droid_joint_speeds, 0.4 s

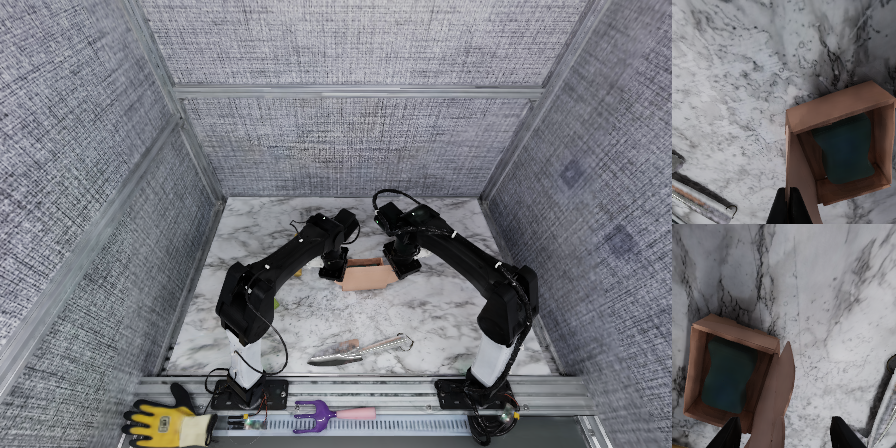R joints 34 106 99 -80 4 102, 299 -111 155, 9 -3 -100, -92 -38 -7, 53. L joints -36 108 94 -70 6 -112, 297 65 124, 4 -15 -99, 97 -25 8, 2. Camera -124 72 881, 64 0 -77, 0 -100 0

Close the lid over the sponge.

[-0.01, -0.01, -0.16, 0.15, -0.02, -0.01, 0.45, 0.00, 0.00, 0.00, 0.00, 0.00, 0.00, 0.99]
